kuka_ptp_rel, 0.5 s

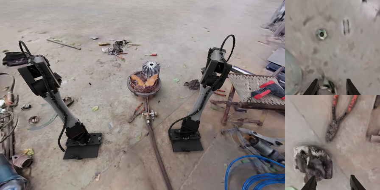R joints -30 125 118 -73 13 55, 380 -575 138, 3 -28 -96, -100 -6 -2, 51. L joints 34 121 105 -60 -3 -18, 378 582 104, 16 19 -97, 80 -60 1, 42. Camera -256 0 715, 65 -7 -76, -7 -100 3

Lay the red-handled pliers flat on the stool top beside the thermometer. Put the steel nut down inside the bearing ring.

R: PTP_REL {A1 -1.13, A2 9.46, A3 11.46, A4 -3.79, A5 1.68, A6 7.30}
R: GRIP(50.1)
L: PTP_REL {A1 1.09, A2 7.65, A3 8.14, A4 -1.68, A5 -1.09, A6 -2.77}
L: GRIP(42.0)
